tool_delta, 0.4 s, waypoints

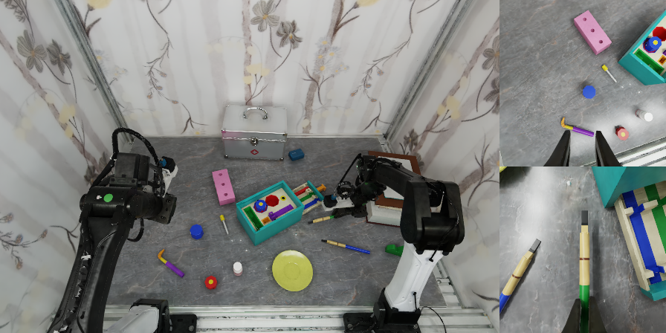R 299 834 464, -44 89 -8, -22 -2 97, 9. L -211 618 368, 17 85 49, 95 0 -32, 25. Camera 881, 0 78 63, 100 0 0

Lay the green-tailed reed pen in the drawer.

R522562412468467499491 L500500500500500500501
